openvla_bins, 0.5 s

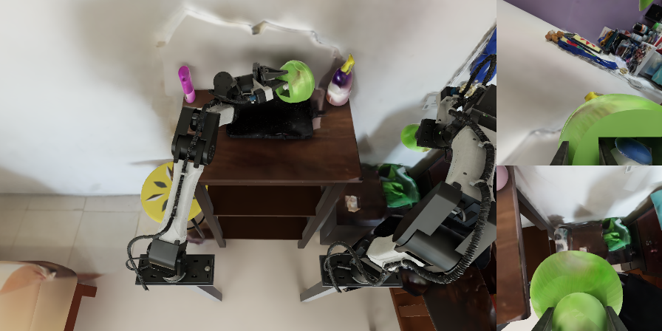R 473 -79 789, 12 -8 99, 98 16 -10, 39. L 110 -267 892, 97 -14 -19, 23 77 60, 22. Camera 844, -2 -47 -89

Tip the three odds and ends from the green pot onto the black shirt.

128 128 128 128 128 128 0 131 142 134 194 124 137 0
